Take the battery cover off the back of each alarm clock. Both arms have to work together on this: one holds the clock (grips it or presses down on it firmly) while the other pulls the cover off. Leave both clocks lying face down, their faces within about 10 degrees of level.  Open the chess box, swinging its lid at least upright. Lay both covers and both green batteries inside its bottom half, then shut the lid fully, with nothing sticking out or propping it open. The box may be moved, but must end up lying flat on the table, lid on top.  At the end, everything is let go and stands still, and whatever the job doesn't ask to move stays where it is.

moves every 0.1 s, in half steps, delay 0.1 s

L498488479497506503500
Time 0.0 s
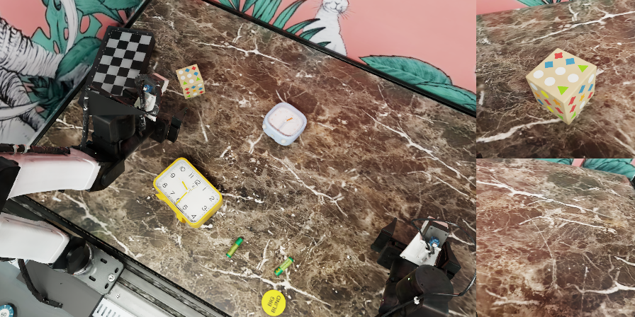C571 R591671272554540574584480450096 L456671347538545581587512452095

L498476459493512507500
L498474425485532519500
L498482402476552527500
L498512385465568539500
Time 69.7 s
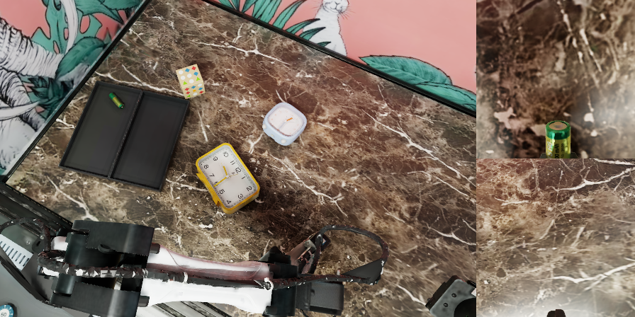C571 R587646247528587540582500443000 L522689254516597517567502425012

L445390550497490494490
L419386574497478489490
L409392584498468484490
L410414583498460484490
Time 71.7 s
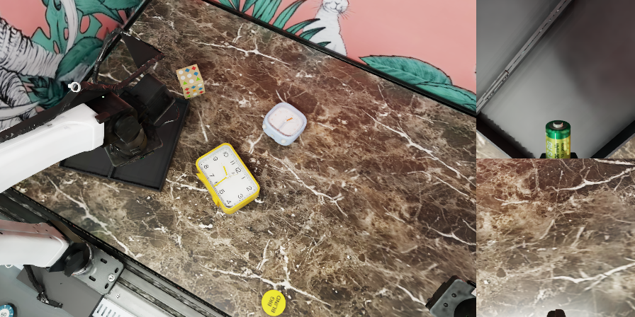C571 R587646247528587540582500443000 L437673319483598514583507555012

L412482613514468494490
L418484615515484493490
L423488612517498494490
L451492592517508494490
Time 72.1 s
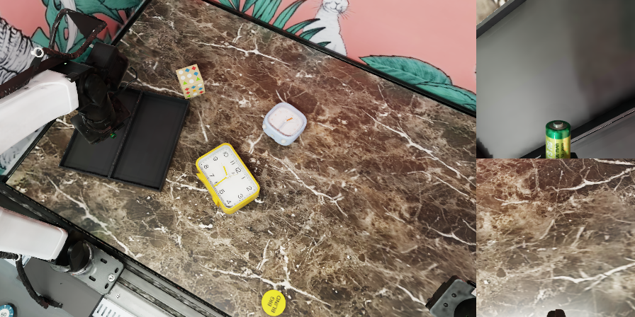C571 R587646247528587540582500443000 L421675330480597510571508570012

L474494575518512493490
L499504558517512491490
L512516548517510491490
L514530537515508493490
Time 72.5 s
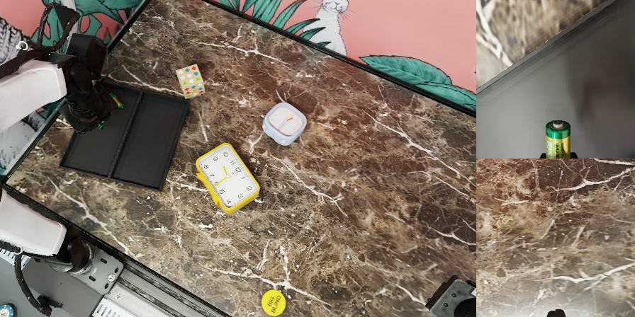C571 R587646247528587540582500443000 L414680337481598511572507569012

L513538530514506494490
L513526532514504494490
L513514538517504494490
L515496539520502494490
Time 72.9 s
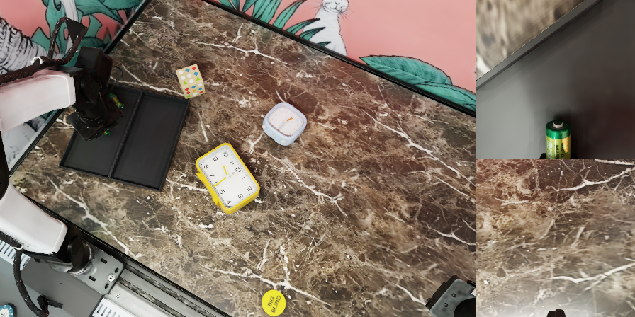C571 R587646247528587540582500443000 L414688336481598509573508568012

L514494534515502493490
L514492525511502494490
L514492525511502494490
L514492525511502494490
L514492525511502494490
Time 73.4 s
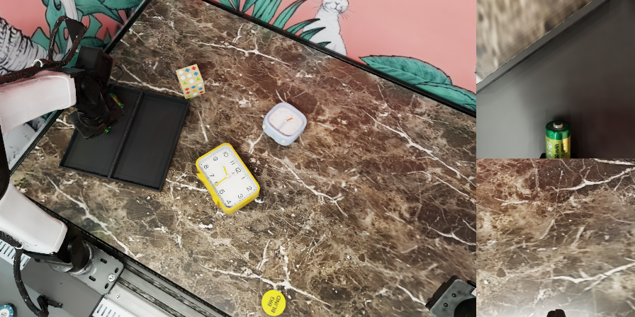C571 R587646247528587540582500443000 L414688338481597512573506568012

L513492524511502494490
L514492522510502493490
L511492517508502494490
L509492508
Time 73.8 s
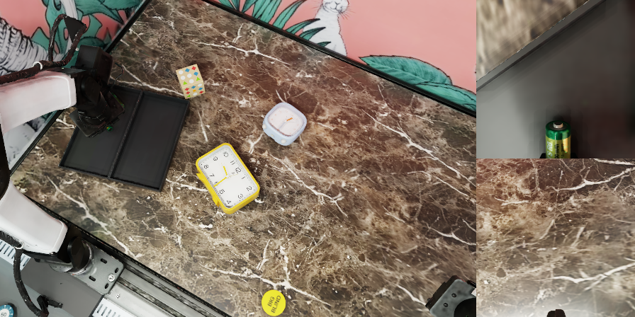C571 R587646247528587540582500443000 L415688340483597516573502568012

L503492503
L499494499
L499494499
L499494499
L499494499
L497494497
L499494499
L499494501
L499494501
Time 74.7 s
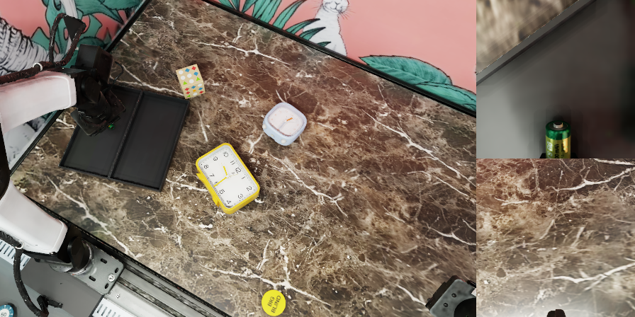C571 R587646247528587540582500443000 L416689341484597517574500568012

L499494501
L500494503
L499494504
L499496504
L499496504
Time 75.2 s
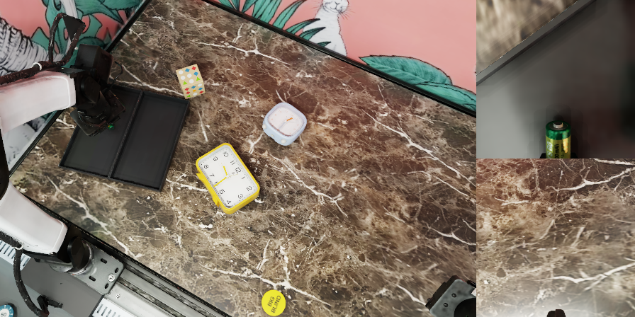C571 R587646247528587540582500443000 L416688340484597517574500568012

L500496503
L500498503501500501518
L500498503501500501518
L497500503500500500515
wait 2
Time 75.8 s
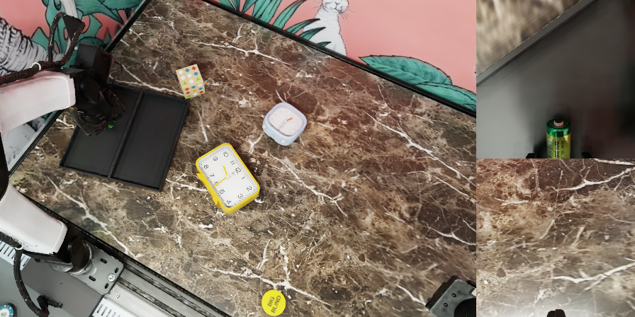C571 R587646247528587540582500443000 L416688341484597517574500567029

hold
L501486499
L501472499
L500442500
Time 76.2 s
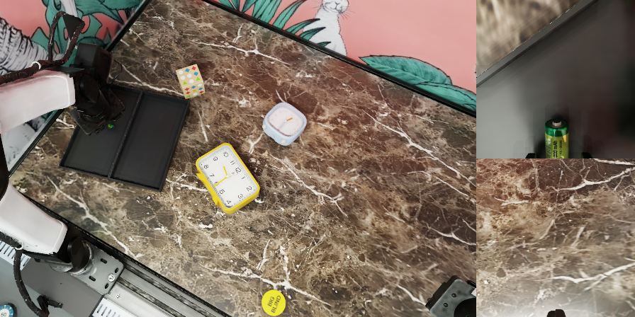C571 R587646247528587540582500443000 L416687341484597517574500567029

L499422499
L517430477500504500500
L534448454499510501500
L556476423504530501514
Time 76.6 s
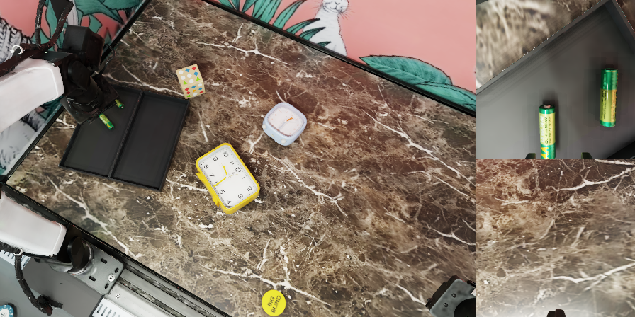C571 R587646247528587540582500443000 L417675343485596522575497566029

L571492405508546500514
L573502403518560498521
L574500424527568496514
L574502441532576495521
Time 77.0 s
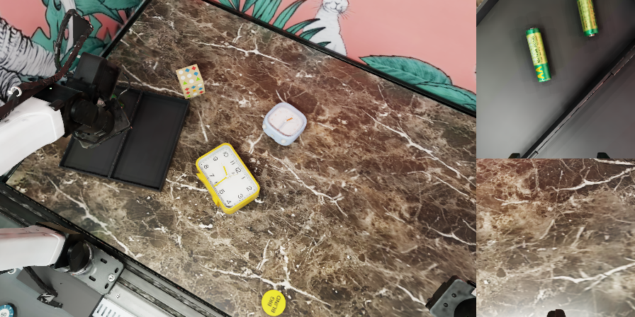C571 R587646247528587540582500443000 L429671325493594533591493541055

L579502448534580494514
L580504450534584494521
L582502451535586493514
L584504451535586493521
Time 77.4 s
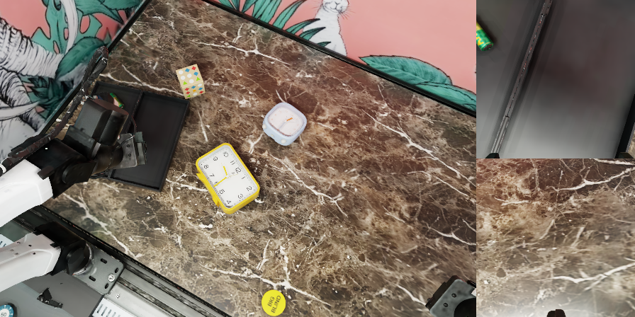C571 R587646247528587540582500443000 L439671315511587548599488498081

L587504448535588493514
L590504445534588491508
L593504443535586490500
L597504438535584490500
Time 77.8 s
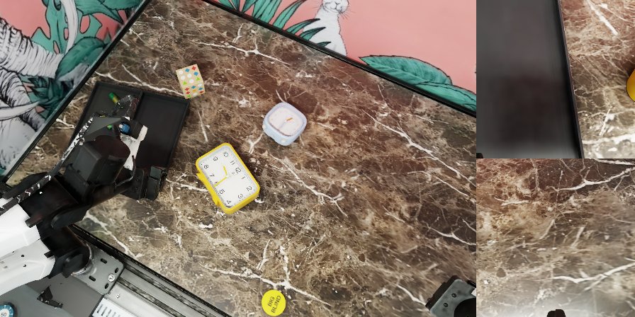C571 R587646247528587540582500443000 L449672306533579551591489459094

L603506433535584490500
L611518433530572490500
L618528434527560487500
L594526464518538487500
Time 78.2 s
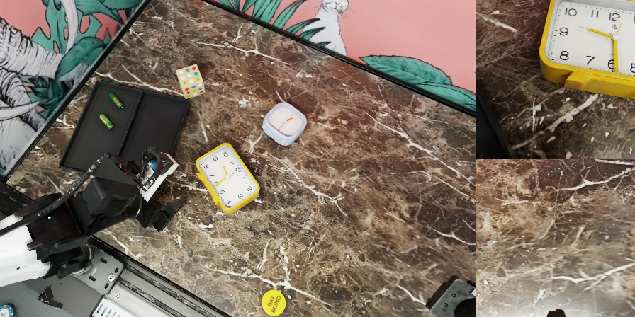C571 R587646247528587540582500443000 L466676292556572541561497420094

L565512497514516486500
L544490524511500480500
L540480522510498479500
L527488515507500484500
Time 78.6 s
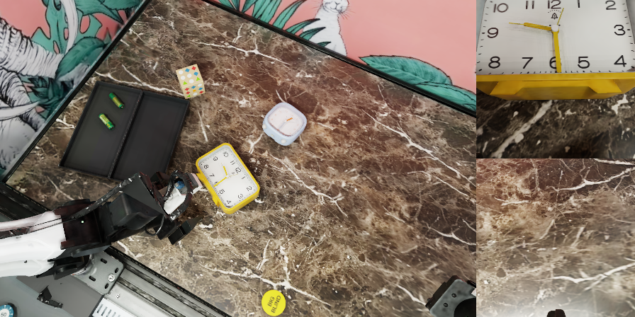C571 R587646247528587540582500443000 L472681290560570539554500416094

L517492511506500489500
L511492508504500490500
L509496506503500491500
L506500503501500493500
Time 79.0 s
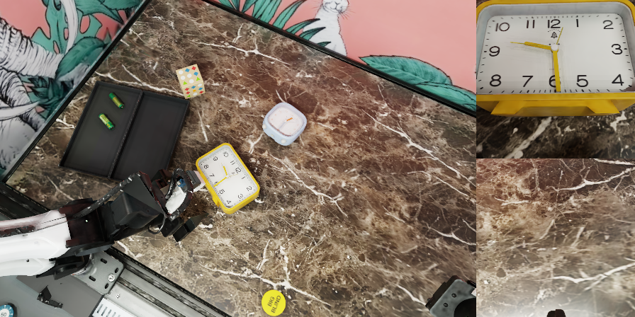C571 R587646247528587540582500443000 L474680291562568540554500416094

L503500503
hold
hold
L504500499
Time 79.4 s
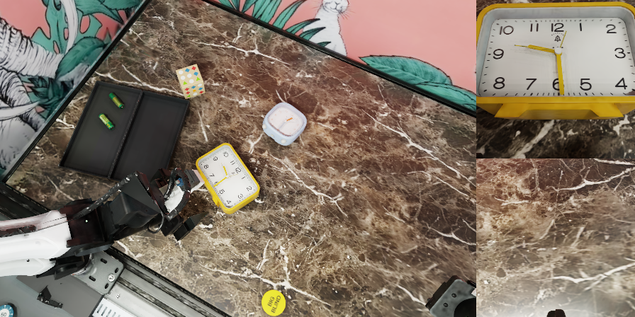C571 R587646247528587540582500443000 L474680292562567541555500416094

L503500497
hold
hold
hold
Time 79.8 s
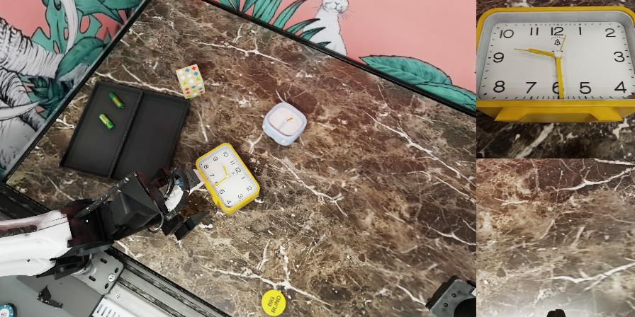C571 R587646247528587540582500443000 L474679292563566541555499416094

L507506501
L514512506
L520514508
L523508511
